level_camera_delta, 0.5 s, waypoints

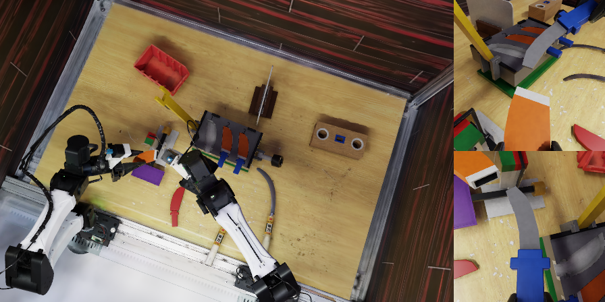R -104 1265 233, -34 80 49, 57 -24 78, 18. L -261 1312 260, 91 33 23, 27 -7 -96, 31. Camera 1469, 0 98 21, 100 0 0

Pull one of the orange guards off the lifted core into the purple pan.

R588518471509555506482 L479538469506538530469
